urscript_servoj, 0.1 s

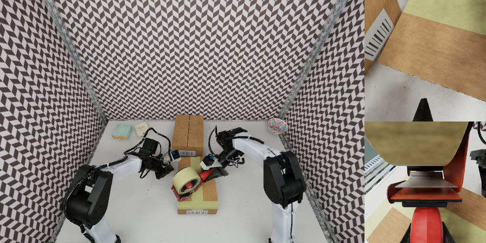R joints 21 117 92 -81 -56 -109, 267 -47 146, -45 71 -53, 85 53 -2, 27. L joints -19 99 58 -19 30 44, 344 102 69, 23 -61 -76, -94 -34 -1, 0. Camera -91 28 856, 70 3 -72, 2 -100 -1
servoj([0.3715, 2.0443, 1.6122, -1.4170, -0.9789, -1.9024]) # right
rq_move(182) # right
servoj([-0.3271, 1.7361, 1.0059, -0.3394, 0.5155, 0.7749]) # left
rq_move(255) # left

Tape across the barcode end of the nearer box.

servoj([0.3685, 2.0687, 1.5621, -1.3075, -0.9705, -1.8898]) # right
rq_move(255) # right
rq_move(253) # left
